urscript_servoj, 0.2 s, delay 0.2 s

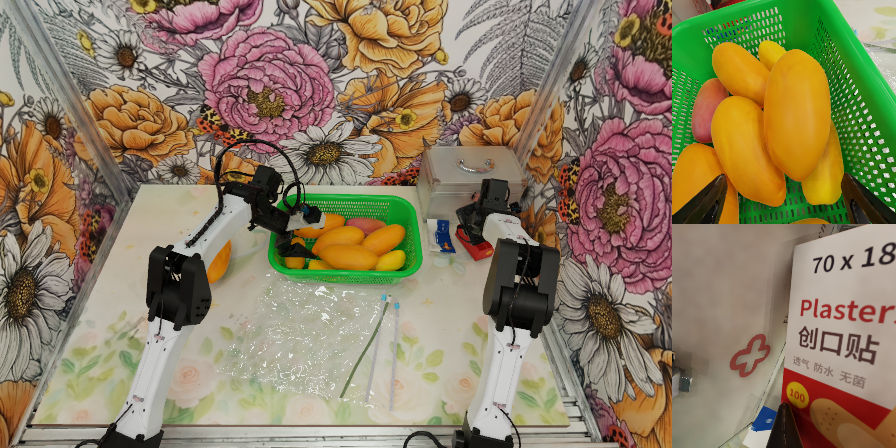R joints -13 130 99 -19 -6 59, 572 -426 57, 65 -6 -76, -73 -35 -59, 0. L joints -20 148 139 -61 49 77, 479 -9 104, -5 -79 -61, -96 20 -19, 84. Camera -136 -47 878, 65 -2 -76, -1 -100 1
servoj([-0.2256, 2.2773, 1.7264, -0.3342, -0.0983, 1.0282]) # right
rq_move(255) # right
servoj([-0.3487, 2.5910, 2.4303, -1.0630, 0.8581, 1.3461]) # left
rq_move(32) # left

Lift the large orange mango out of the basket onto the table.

servoj([-0.2250, 2.2893, 1.7138, -0.3534, -0.0913, 1.0348]) # right
servoj([-0.3648, 2.6186, 2.4347, -1.0545, 0.9301, 1.3941]) # left
